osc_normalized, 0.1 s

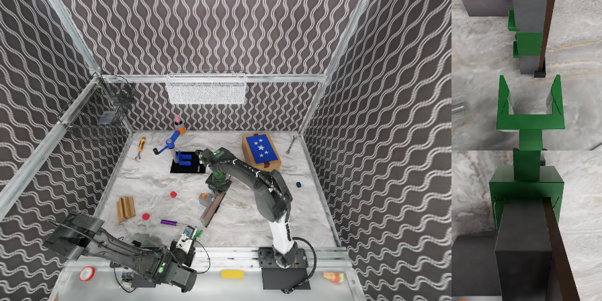R 251 -28 102, -16 8 -98, -46 -89 0, 22. L 60 74 56, 68 -34 -65, -45 -89 0, 12. Camera -105 -61 883, 62 0 -79, 0 -100 1

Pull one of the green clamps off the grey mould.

[-0.002, -0.002, -0.002, 0.000, 0.000, 0.000, 0.06, -0.033, -0.088, 0.028, 0.005, -0.002, -0.028, 1.00]
